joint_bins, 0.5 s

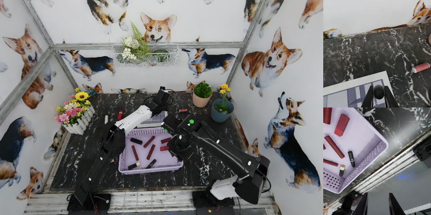R joints 46 79 83 -90 -9 92, 136 -120 214, -7 14 -99, -70 -71 -5, 30. L joints -40 142 130 -31 -22 -19, 534 -66 137, 76 -16 -63, -20 -98 1, 16. Camera -129 -44 889, 64 -2 -77, -3 -100 0

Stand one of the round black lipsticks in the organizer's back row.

128 128 128 128 128 128 80 128 129 122 134 128 128 0
